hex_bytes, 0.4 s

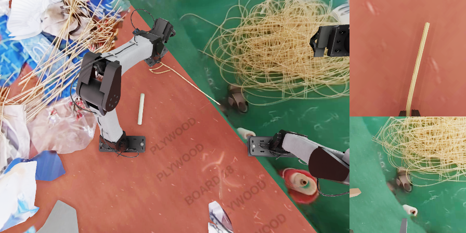R 351 525 271, 0 87 49, 100 0 0, 92. L -188 828 400, -25 92 31, 75 -2 67, 6. Camera 844, -11 98 15, 99 11 0

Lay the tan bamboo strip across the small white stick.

7CE56380091D77181B9188A17ED67279C7FB7D6FFF
